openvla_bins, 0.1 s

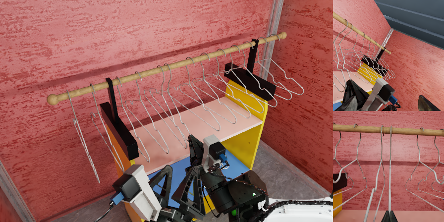R 68 77 669, -42 -82 38, 89 -31 33, 2. L 27 117 468, 37 -80 47, 66 -13 -74, 70. Camera 952, -3 -82 -57

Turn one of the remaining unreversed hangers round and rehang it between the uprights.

129 124 123 127 129 126 0 128 128 128 128 128 128 193
